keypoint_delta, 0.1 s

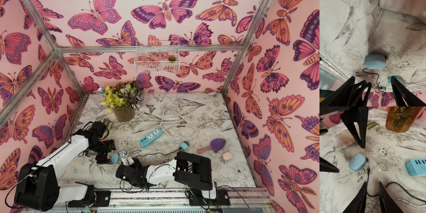R -188 833 288, -47 58 66, 81 -1 59, 26. L -274 819 314, 31 95 -1, 1 1 100, 79. Camera 888, -1 77 63, 100 1 0

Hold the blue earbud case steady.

R500500500503499503496499498 L498499497499501504500500495
